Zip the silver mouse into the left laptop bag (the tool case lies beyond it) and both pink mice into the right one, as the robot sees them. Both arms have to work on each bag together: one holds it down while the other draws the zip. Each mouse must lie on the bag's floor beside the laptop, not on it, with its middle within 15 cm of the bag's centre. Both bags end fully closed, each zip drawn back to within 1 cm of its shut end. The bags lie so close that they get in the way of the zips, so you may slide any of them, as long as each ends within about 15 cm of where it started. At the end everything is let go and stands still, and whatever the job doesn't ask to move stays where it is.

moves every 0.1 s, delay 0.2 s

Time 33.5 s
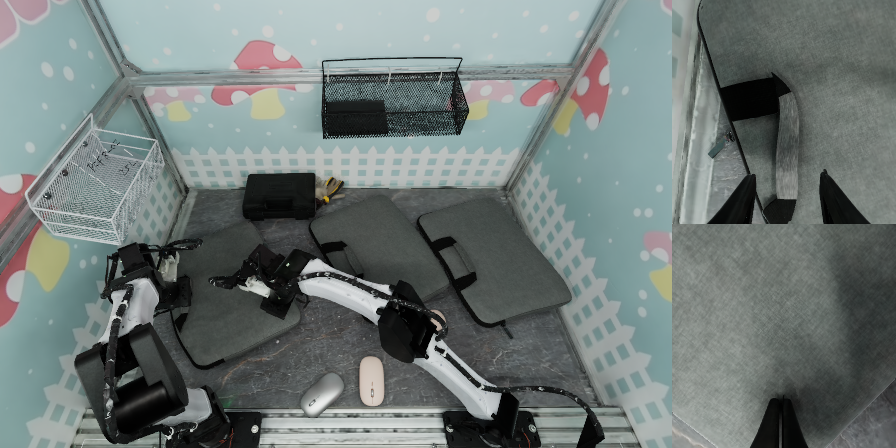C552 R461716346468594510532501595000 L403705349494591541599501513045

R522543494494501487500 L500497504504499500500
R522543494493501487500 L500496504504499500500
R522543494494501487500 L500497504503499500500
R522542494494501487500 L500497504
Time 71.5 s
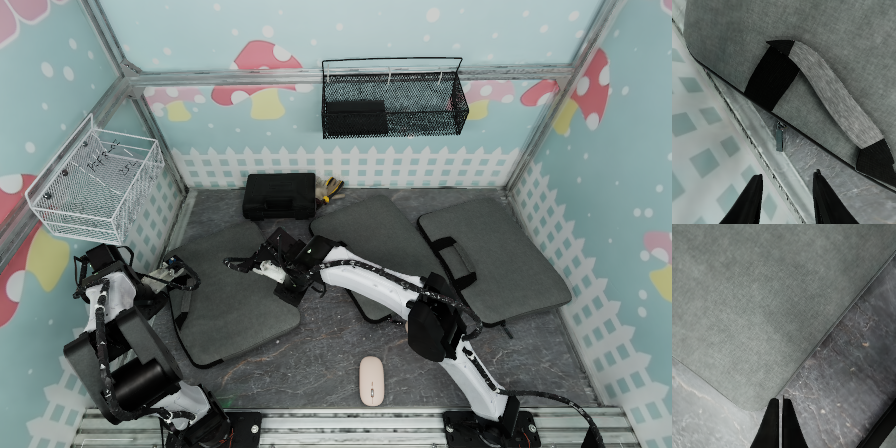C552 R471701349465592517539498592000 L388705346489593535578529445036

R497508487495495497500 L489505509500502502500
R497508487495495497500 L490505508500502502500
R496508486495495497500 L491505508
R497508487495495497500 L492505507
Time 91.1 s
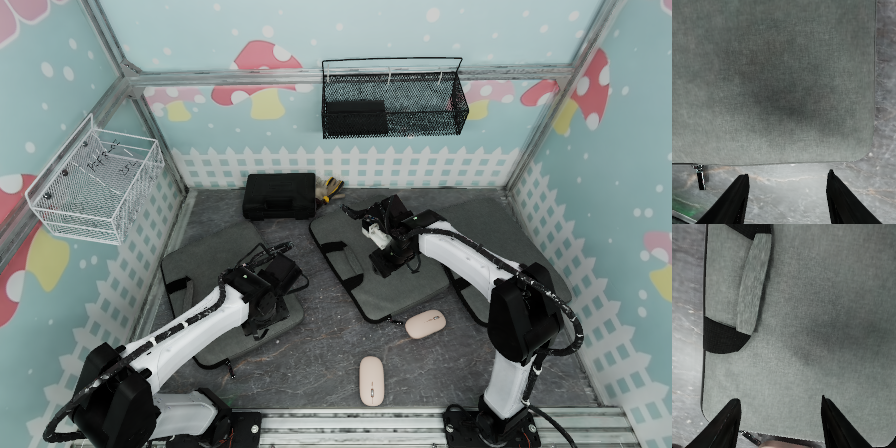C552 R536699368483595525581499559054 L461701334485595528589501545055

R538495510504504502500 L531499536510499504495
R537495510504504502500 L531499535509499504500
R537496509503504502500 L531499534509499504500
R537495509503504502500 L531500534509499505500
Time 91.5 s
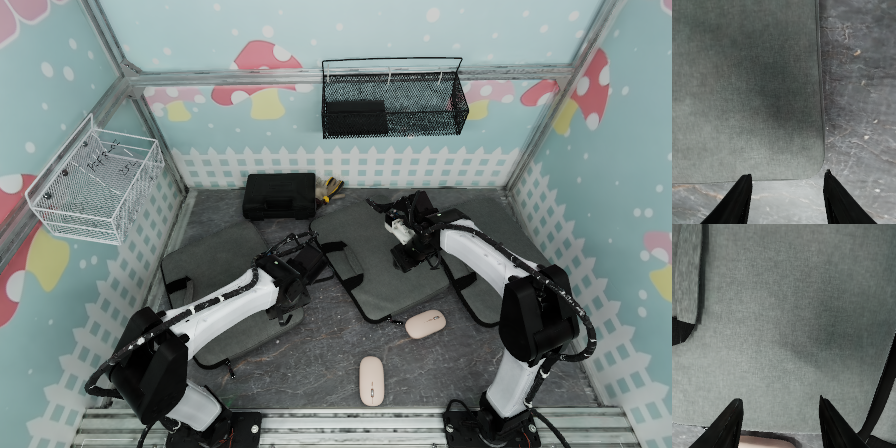C552 R550700372484595527585499553051 L471701344482592534589501545051

R537496509504504502500 L531500533509499505500
R538496508504504502500 L531501533509500505500
R537497508503504502500 L531501533509500505500
R537496509503504502500 L530501532508500505500
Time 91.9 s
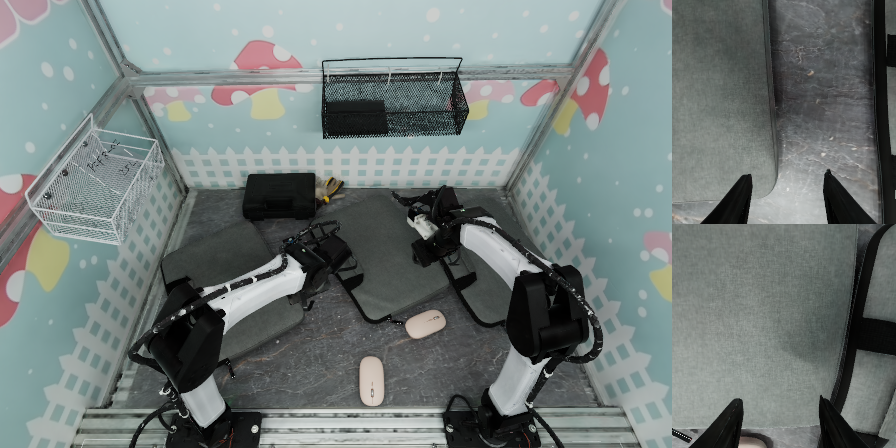C552 R564701376486595529589500545051 L482701355479589540590501544051

R536497510503505502500 L531501532508500506500
R536498511503505502500 L531502530508500506500
R536499513503505502500 L530503528507500506500
R536500515503505501495 L528505526506500506500
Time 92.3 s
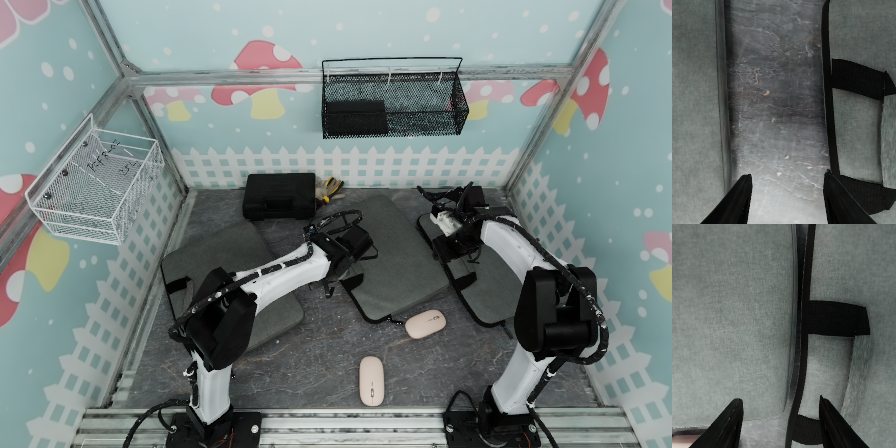C552 R578702379487594531593500538051 L494701366478586547590500543051

R534500516503504501495 L524505524505499507500
R530499515503503501500 L520505520505499507500
R523498512503502501500 L515505514504499507500
R511497508 L512506510503500506495
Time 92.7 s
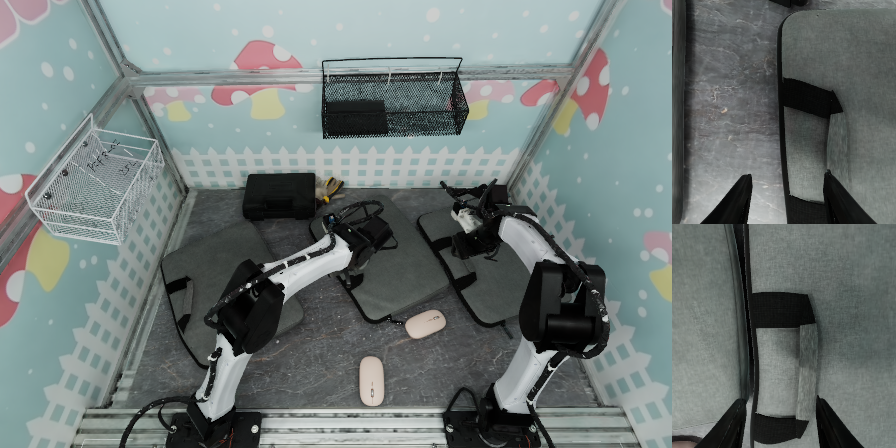C552 R591703382489594532596501530046 L504701376477582552591498542051

R502496505 L510506509503500505495
R497496505 L509506508503500505500
R497496505 L508507506502500505500
R497496505 L508507505502500505500
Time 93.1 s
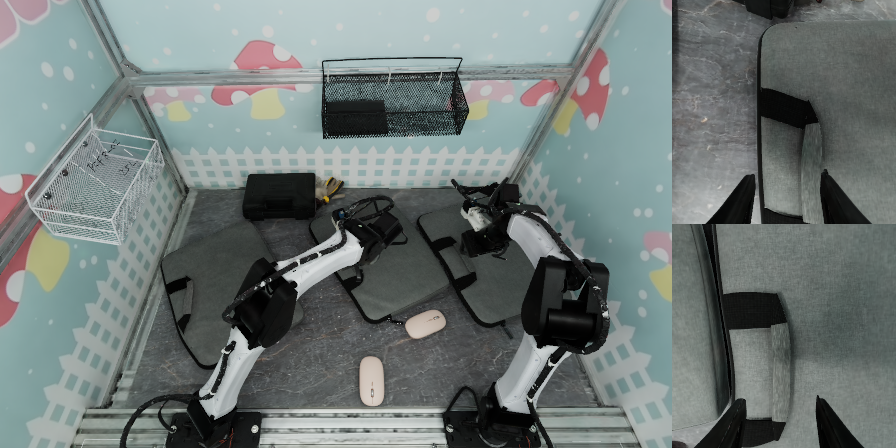C552 R596703384490594533596501527046 L509701380476580555591498542047

R497496504 L507507504502500505500
R497497504 L507507503502500505500
R498498502 L506507503501500505500
R498499501 L506508503501500505500
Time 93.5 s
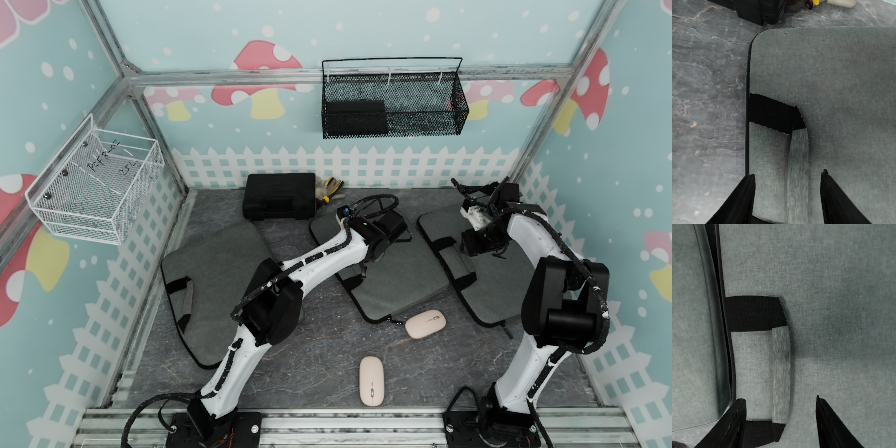C552 R596703384489594534596501528046 L512701383476579556591498542047

R499499501 L503508501501500505500
L501509498501500505500
L500508497500500504500
L500508497500500504500
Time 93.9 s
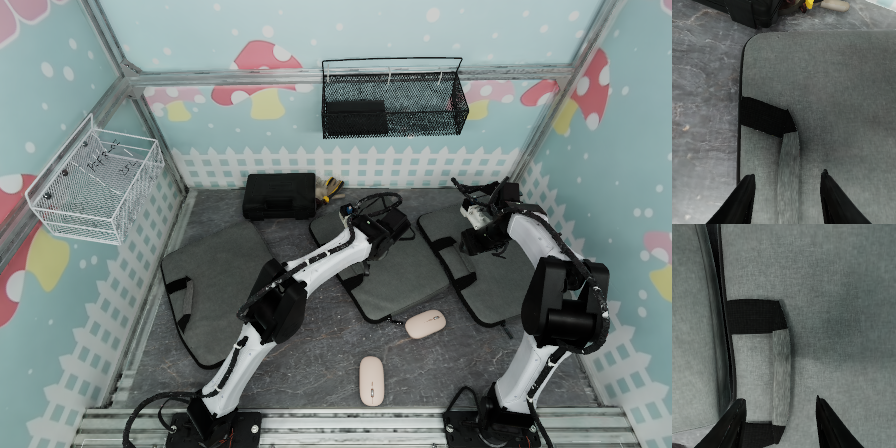C552 R596703385489593534596501528046 L513701385475578557591498542047

L500508497500500504500
L500508498500500504500
L500508498500500504500
L500506499
L500503500
L500499501
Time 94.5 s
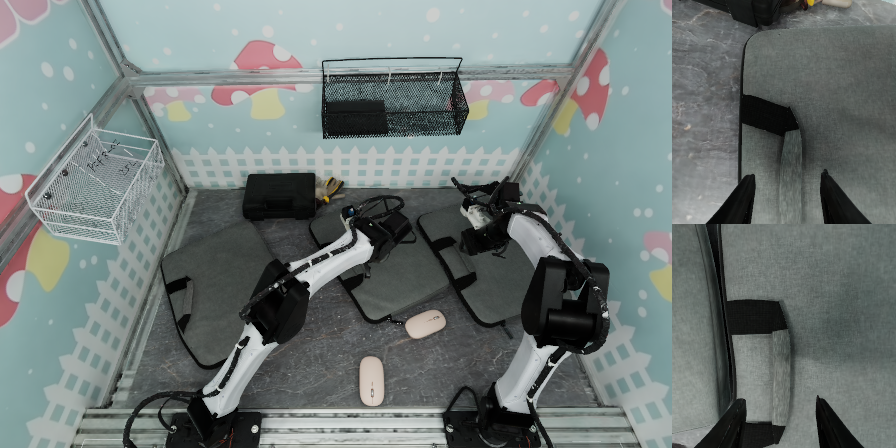C552 R596703385489593535596501528046 L513703384473578557591501541047

L500497501
L500497501
L500498500
L501498500
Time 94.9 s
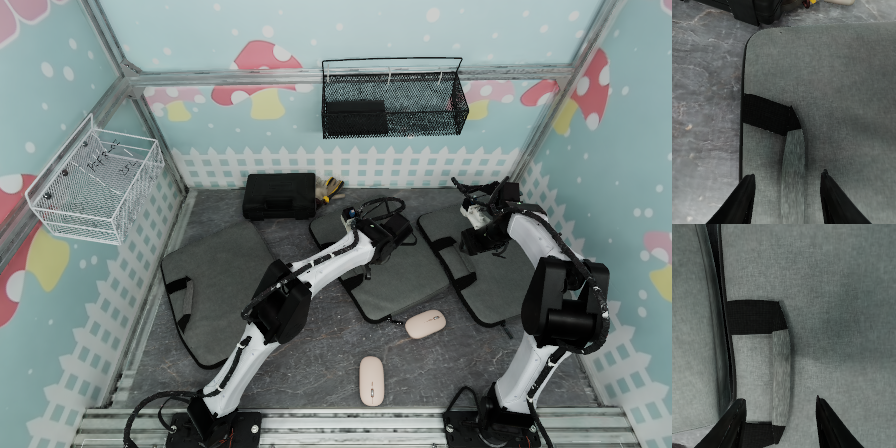C552 R596703385489593535596501528046 L513703384472577557591503541047

L501498500
L501498500
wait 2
R500515499 L504513498501499499500
R500530499502499500500 L507527496
R500533497 L506530495501498499500
R499533496 L506529497
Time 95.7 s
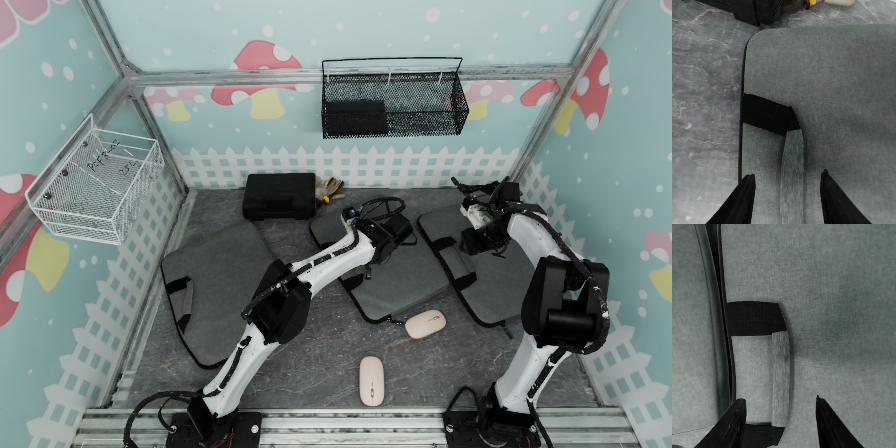C552 R596703386489593536596500528046 L514704384472577557591502542047

R499524502 L505525501
R499523503500499500495 L501526503500499500495
R499527499498500500495 L499528502499500501495
R499523496497500500489 L498524501499500502489
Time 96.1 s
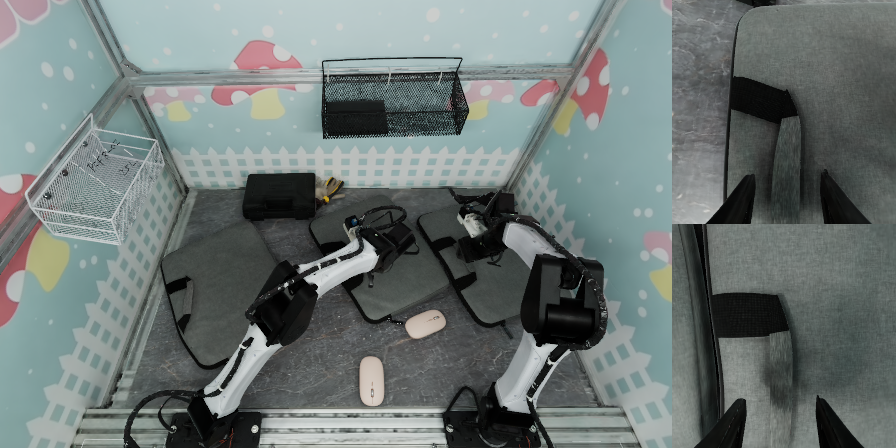C552 R596711385489593536596500529045 L516710382472577557590500543045

R499517494497500500491 L498518501499500502491
R500510494498500500495 L498512501
R500509494 L498509500
R500509494 L498509501
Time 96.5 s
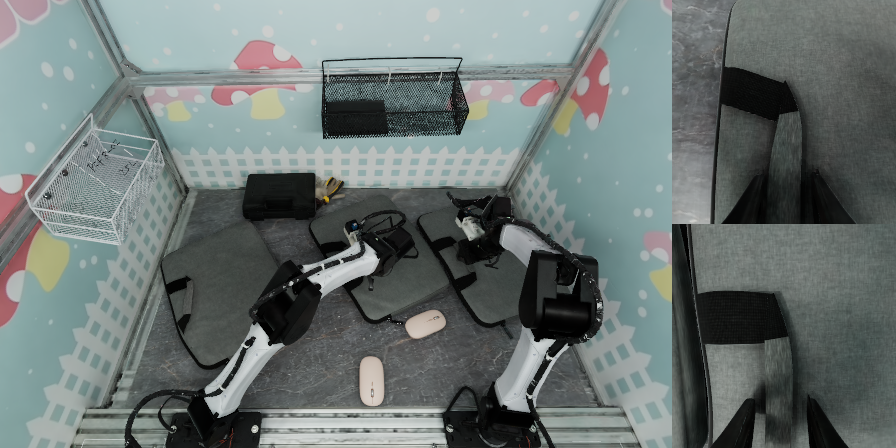C552 R596715386489593536596500529034 L516714382472577557590501543034

R499509494 L498509500
R499507494498500500490 L497507500499500501491
R500504496499500500490 L497506499499500501491
R501502496499500500471 L498505499498500501471
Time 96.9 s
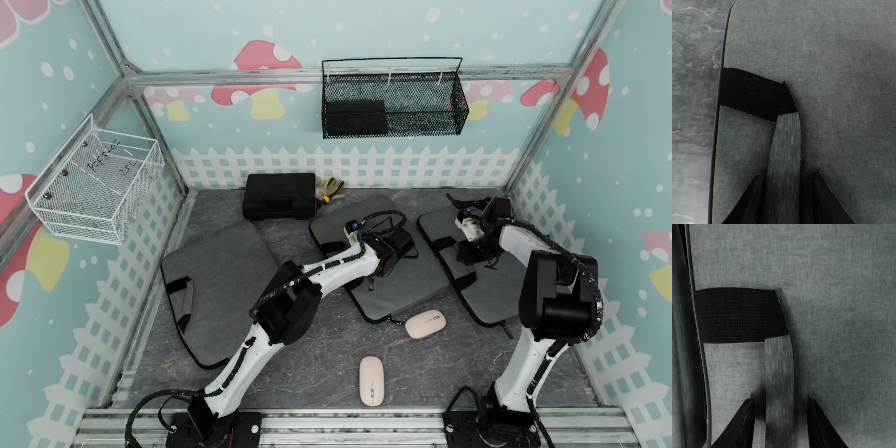C552 R596716386489593535596501529031 L516715383472577558590501543032

R501502496498500500476 L500505499498501499475
R500501495498500500484 L501504499498501499480
R500500495498500500486 L501503499498501499482
R500500495498500500486 L499498499499500499482
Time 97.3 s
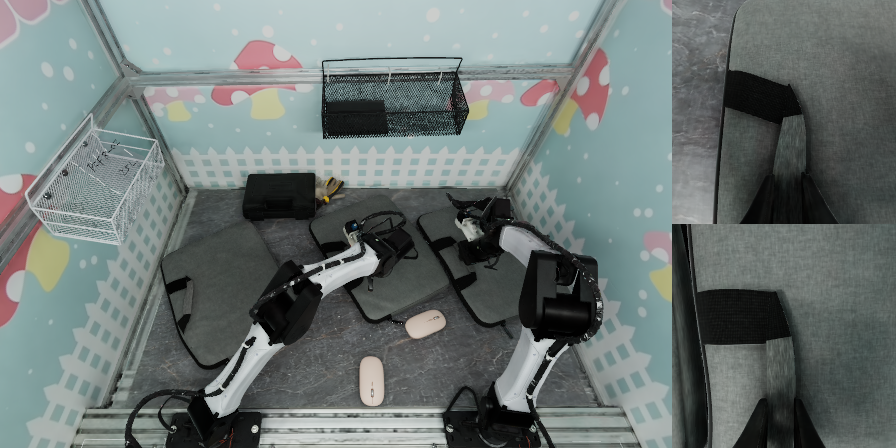C552 R596716386488593536596501529015 L515714383470576558590502543019

R500500495498500499486 L496493500500500500482
R497496496499499500490 L492492500501502499490
R495493496500498501490 L487490499502503498490
R493492494500497500490 L481490495502504498490
R489492491500495500490 L476490493500504498490
R485492488500494500490 L472490492499504499490
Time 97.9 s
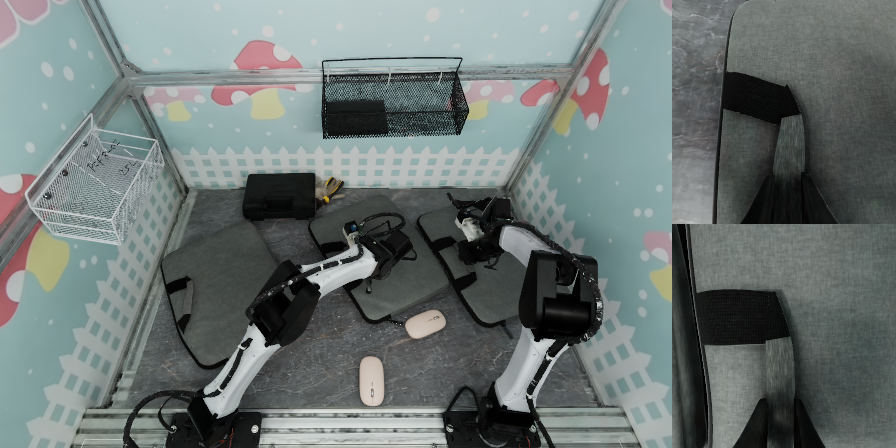C552 R596716386488593536596501528015 L514714382472575561591501541018

R482492486500492501490 L471491492499504499490
R480491485500491501490 L470490492499504499490
R479492484500491501490 L470490492498504499490
R479492483500489501490 L471490491498505500490
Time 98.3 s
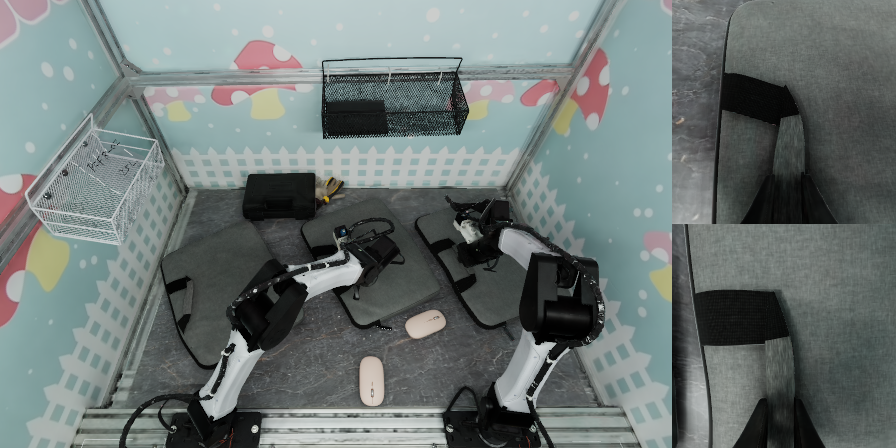C552 R594716384488593536595500531015 L507714379475574562593500538018

R480492481500487501490 L471490491498505500490
R483492481500487501490 L471492489498505500490
R485492481500487501490 L472493488497505500490
R487492485500489501490 L479493491497505500490
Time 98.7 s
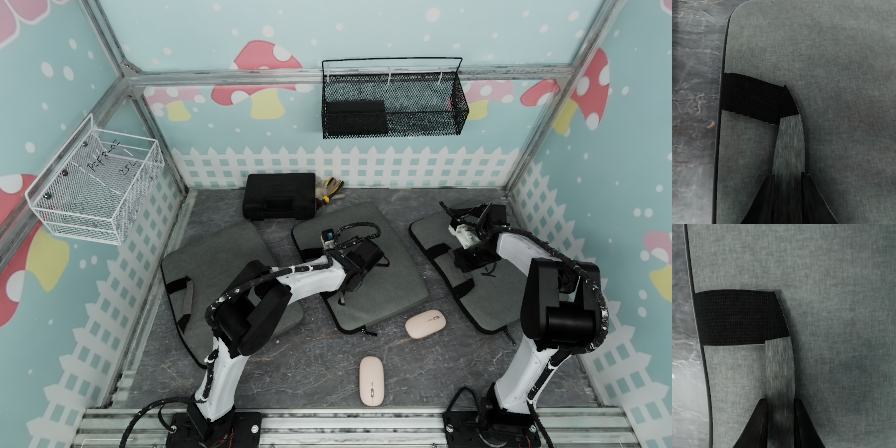C552 R591716380486593534593500537015 L499714376477574563594500535019

R488492487500490501490 L482494492497504500490
R489492489501491501490 L484496491496504500490
R489492488501491501490 L484497490496504500490
R489493489501492501490 L484497490496503500490
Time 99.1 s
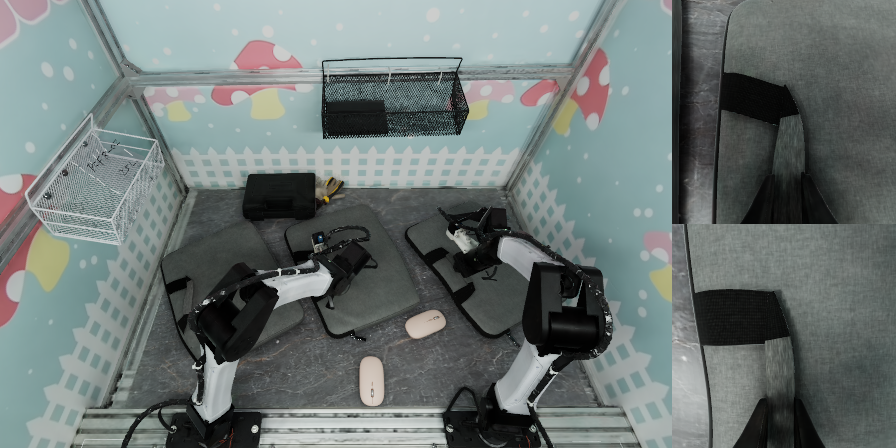C552 R590716376484593533591500543015 L493714374479575563595500532019

R490493490500493501490 L485498490495503500490
R491493492500494501490 L488498491495502500490
R491494491500494501490 L490498492496502500490
R490495488500493500490 L492498493496502500490
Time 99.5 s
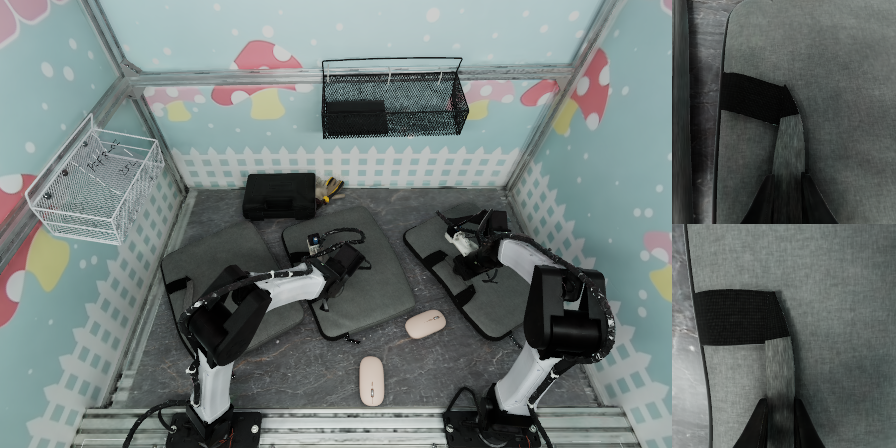C552 R589716375483593533589500545015 L490714372480575563595500531019

R490496486499492500490 L492498493496502500490
R490496488499493500490 L492498493496501500490
R491495491499494500490 L493498493496501500490
R492495493499495500490 L494498494496501500490
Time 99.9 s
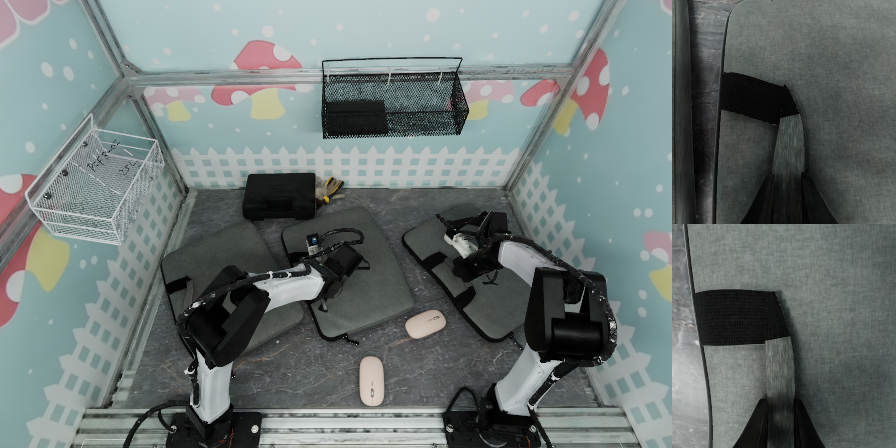C552 R588716373482593533588500547015 L490714372480575563595500530019

R492495493500495500490 L496498495497501500490
R492495493500495500490 L498498496
R492495493500495500490 L499498497
R493495495500496500490 L500498499
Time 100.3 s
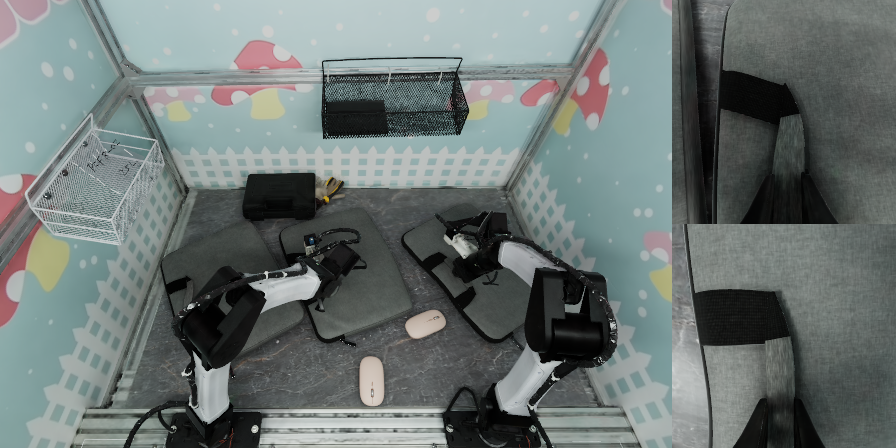C552 R588716373482593533588500548014 L488714371481577561595500530019

R496495497 L501498500
R498495500 L501498500
R499496502 L501498500
R500496503 L501498501
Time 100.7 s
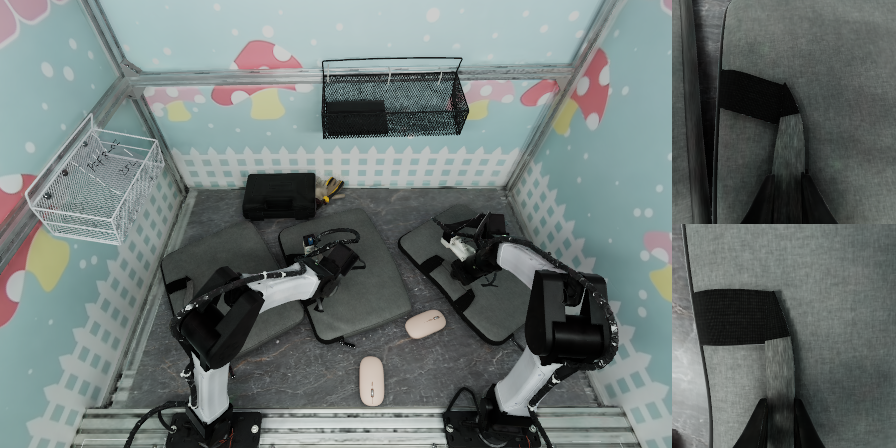C552 R587716371481593530586501551014 L488714371481578560595500530018

R500496503 L501498501
R500496503 L500498501
R500496503 L500498501
R500497503 L500498501
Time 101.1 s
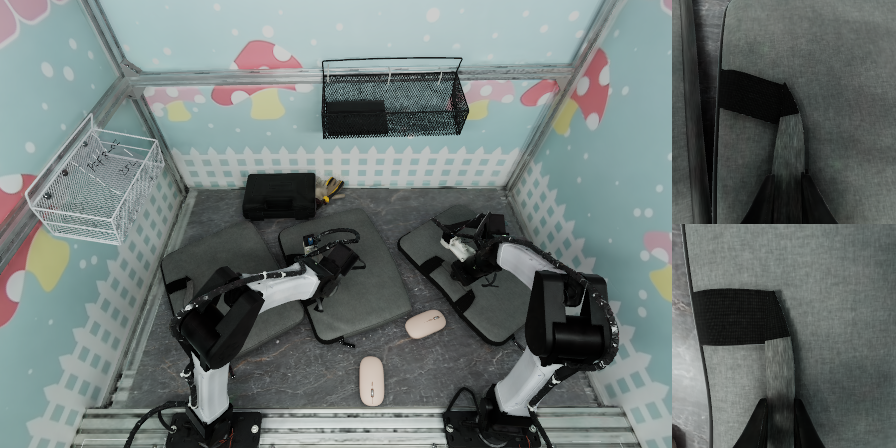C552 R586716370481594530585501552014 L488714370481578560595500530018

R500497503 L500498501
R500497503 L499498502
R500497503 L499498502
R500497503 L500498501
R500497503 L501498501
R501497504 L500498502
R501498504 L499498502
R501498504 L500498502
R501498504 L500498501
R501498504 L500498501
R501498504 L500499501
R500499502500500500490
R500500500 L500500500
R500500500500500500514 L500500500500500500514
R500500500500500500513 L500500500500500500510
R500500500500500500510 L500500501500500500508
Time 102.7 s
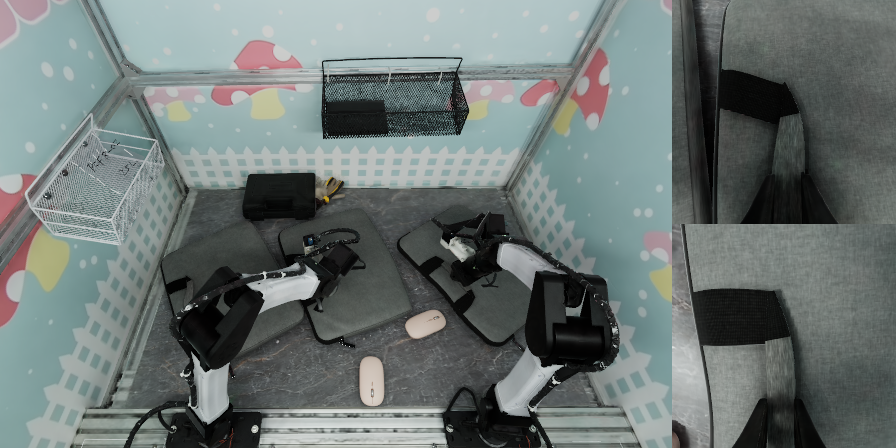C552 R586716370481594529585501552016 L488714370481578560596501530019

R501505497 L502501501
R502511494495499498500 L503501502501498497500
R502511494495499498500 L503501502501498497500
R502511494495499498500 L502501501500498497500
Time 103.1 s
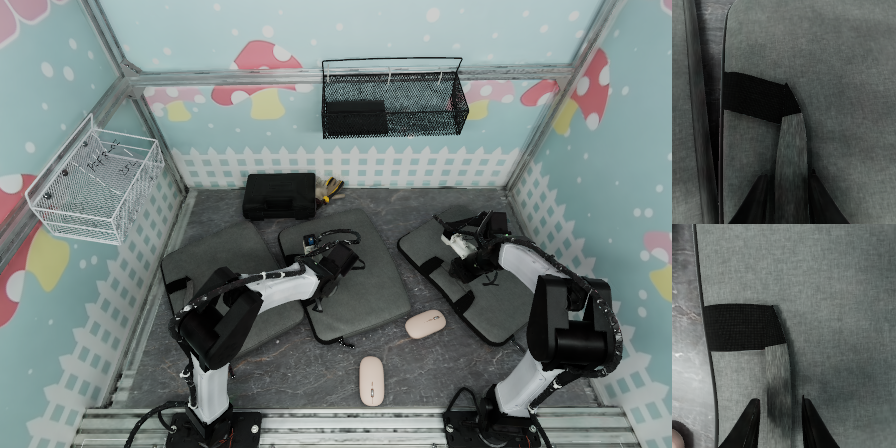C552 R586713371480592534586500552026 L487714370480578560596503528028

R502508495496500498512 L502500501501498497511
R502504496498500498512 L502499501501499497511
R502495498501499498506 L503493501502499496506
R501488498504499499500 L503486501503500496500
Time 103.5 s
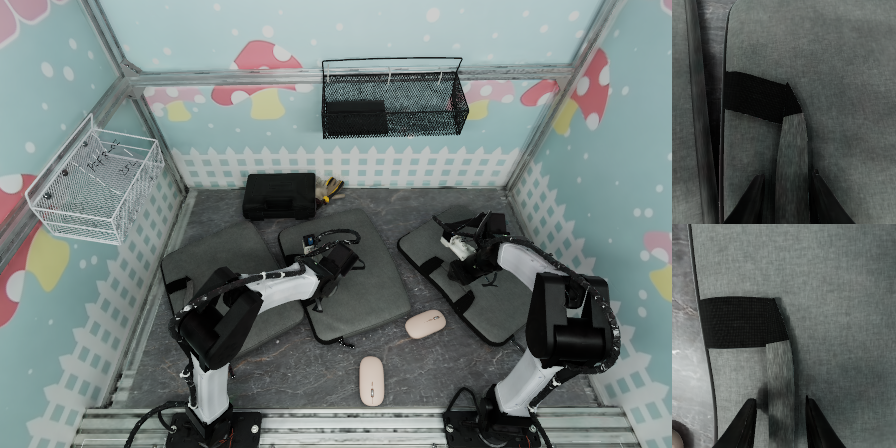C552 R586715370480593531586501552035 L487714370480578559596503529036

R502476494502499499500 L504474501503503496500
R502464490500499499500 L505464502503506497500
R510467478498497498500 L513472505503512497500
R518476468497495497500 L521483509503517497500
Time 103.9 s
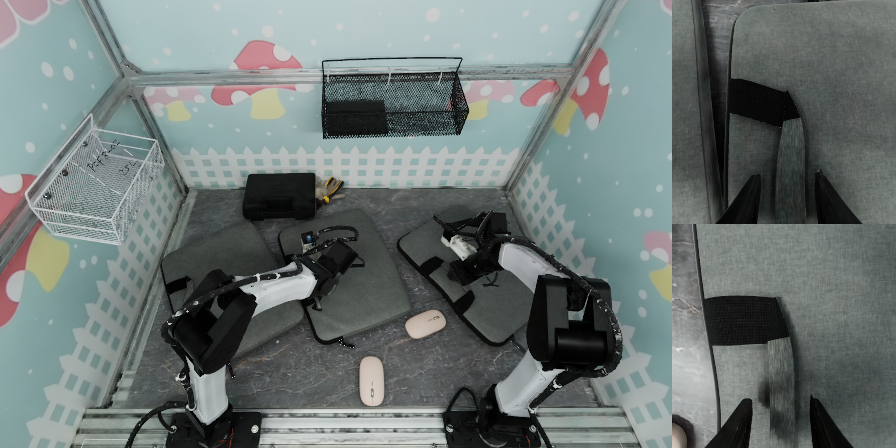C552 R586712370480593531586501552038 L487709370482577562596500529039

R521489460496494497500 L525496509502519498500
R525497455495495498500 L531502511502522497493
R524502452494495499500 L534503512503523496493
R521502455494495499500 L534505512503523496500
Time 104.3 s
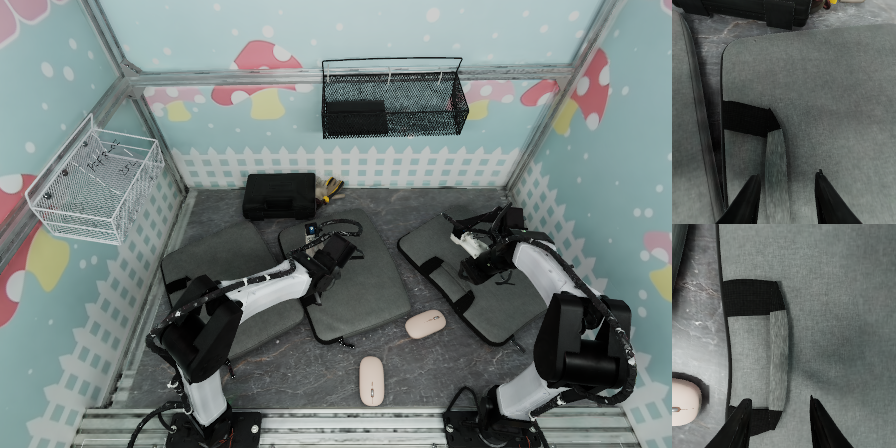C552 R590703364482593531584498554038 L490702372490574567598497518037

R520500456495495500500 L535507513503524496500
R519500455495494500500 L536508514503524497500
R518501457495495500500 L535511513503523497500
R518501456495495500500 L536513513502524497493
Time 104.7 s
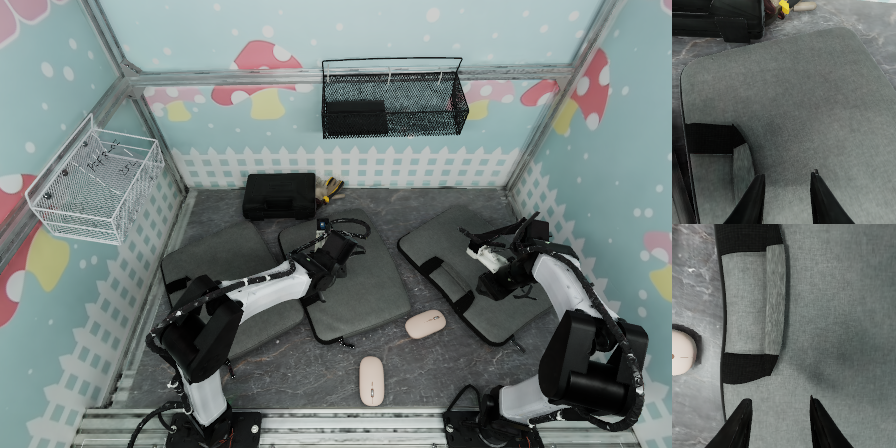C552 R599702352484595528583498556038 L498700375504571570600494500032

R518501455495495501500 L538511514503525497493
R517502457496496501500 L537508514504524496500
R517502457496497501500 L540505516505525495495
R516502457496497501500 L542500517506526494495
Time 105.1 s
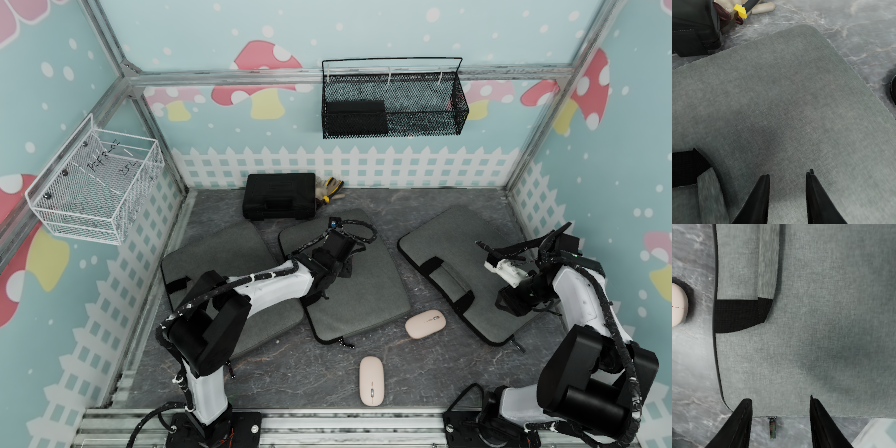C552 R608701342486596525583498556038 L505703378517570569598494482026

R515502460496497502500 L541498517506525494500
R506502471496496502500 L544498517507527494500
R496503481497495503500 L548499517507530494500
R491503488498496503500 L552500518508533494493
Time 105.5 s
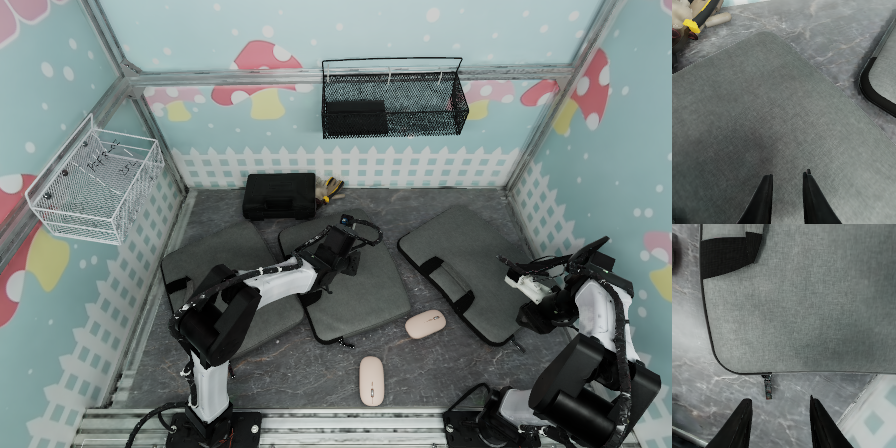C552 R617701331488596523584497554038 L513704382531568567593494464021

R492503491498497503500 L553500517508535494493
R492503492498498503500 L553499516508536493492
R492503492498499503500 L552499514508536493500
R493503493 L551500513508536493500
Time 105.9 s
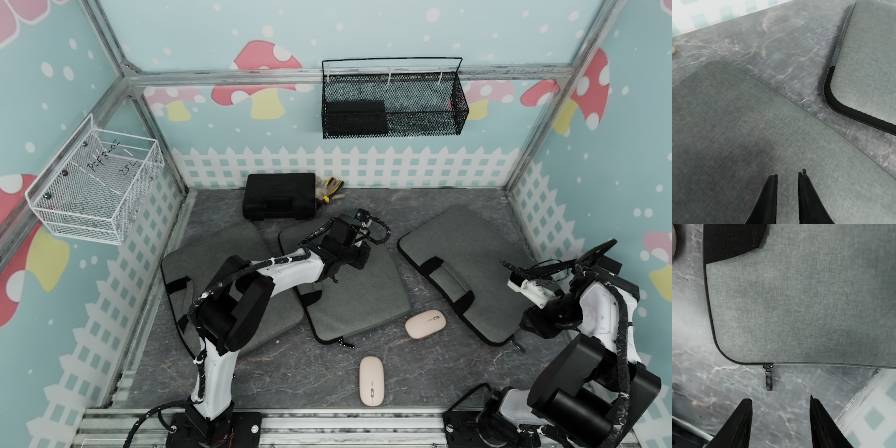C552 R617701329487597522582498557038 L524704388548564560581493442014

R495502495 L549502510508535494500
R497500498 L537504503506528495500
L532508499504527496500
L529509497503525497500
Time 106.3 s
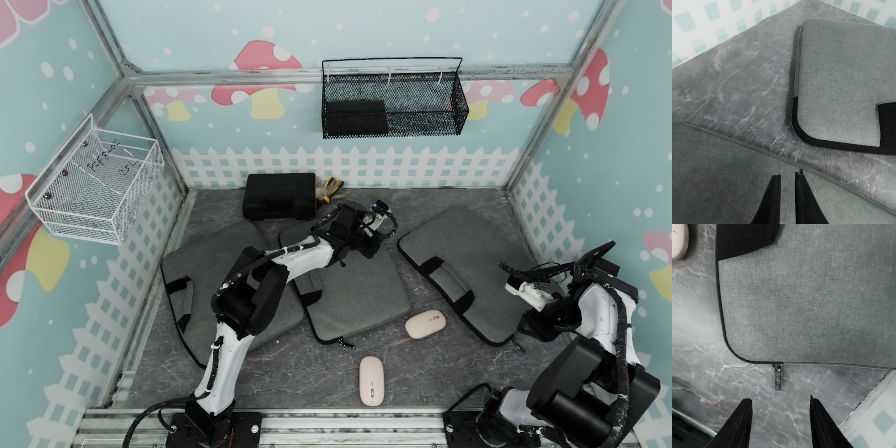C552 R615701328485597520582501558038 L537703395566558549562495422010

L529509501503525496500
L522511497501520497500
L518512496501518497490
L515511496501516497490
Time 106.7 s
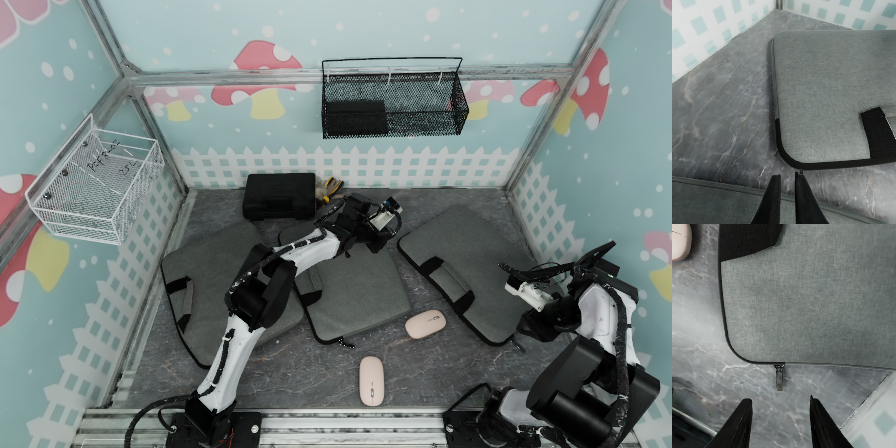C552 R615701328484597520582501558038 L544702397575555538547497412010

L516509498501515497500
L515509498501514497500
L514510498500513497500
L513511498500513497500
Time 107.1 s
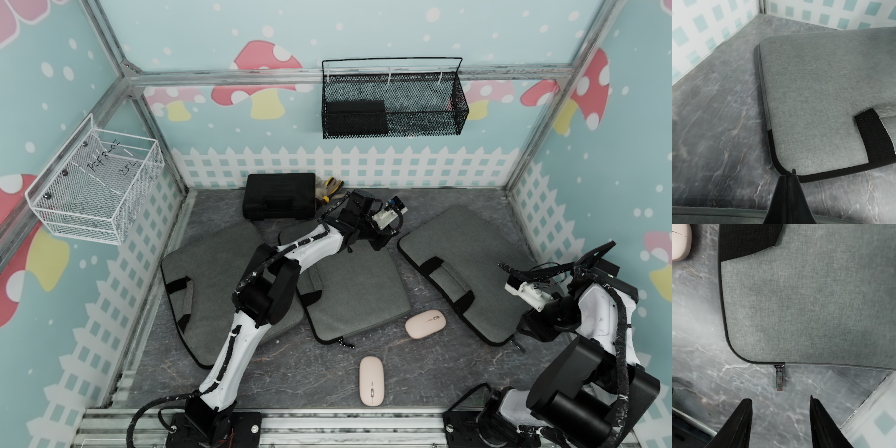C552 R615701328484597520582501558038 L547702398578554533540498408000

L512512498500512497500
L509513496500511497500
L507513495499509497500
L506512495499508497500
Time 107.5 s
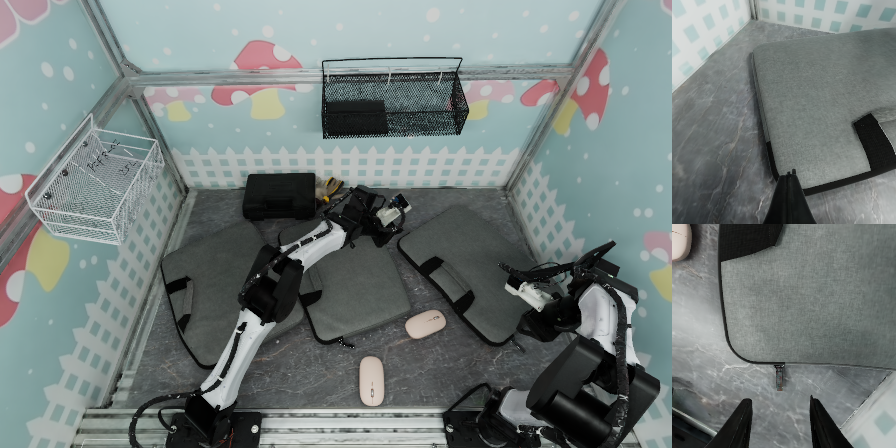C552 R615701328484597520582501558038 L550702400580553529534500406000

L506511496500507496500
L506510496500507496500
L506510496500507496500
L506509496500506497500
